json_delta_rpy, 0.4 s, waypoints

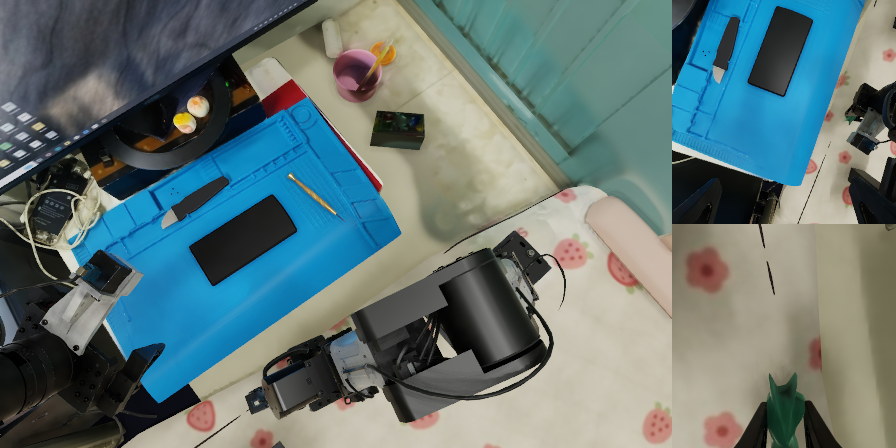R 89 71 54, 9 33 -94, 96 -29 -1, 27. L 266 166 351, 11 -41 -91, -97 -26 0, 94. Camera 97 -11 868, 20 -17 -97, -65 -76 0

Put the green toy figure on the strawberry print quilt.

{"right": {"position": {"x": 5.0, "y": 19.3, "z": -13.1}, "rotation": {"roll": 3.0, "pitch": -1.4, "yaw": 1.2}, "grip": 0.17}, "left": {"position": {"x": 0.1, "y": 0.0, "z": 0.1}, "rotation": {"roll": 0.0, "pitch": -0.1, "yaw": 0.0}, "grip": 1.00}}
